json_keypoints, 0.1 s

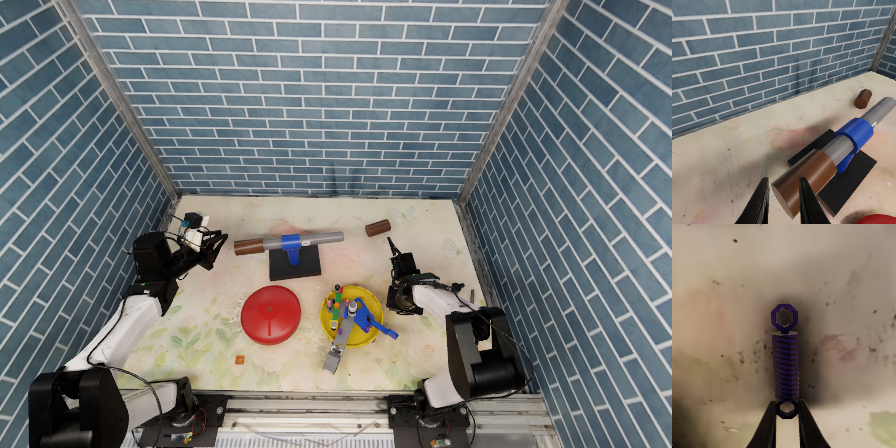R 277 -274 19, 23 -6 -97, -23 -97 1, 15. L 379 245 232, 83 -49 -27, -51 -86 1, 20. Camera -108 -59 899, 63 -1 -78, 0 -100 2
{"right": {"points": [249.2, -266.3, 135.6, 280.9, -256.8, 18.9, 272.8, -290.8, 19.2]}, "left": {"points": [279.3, 303.8, 264.6, 368.6, 227.6, 232.5, 389.0, 262.4, 231.9]}}

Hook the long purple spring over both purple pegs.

{"right": {"points": [249.8, -266.0, 170.1, 280.8, -263.4, 53.8, 276.2, -282.9, 53.8]}, "left": {"points": [279.4, 303.8, 264.7, 368.3, 227.1, 232.6, 389.3, 263.0, 231.9]}}
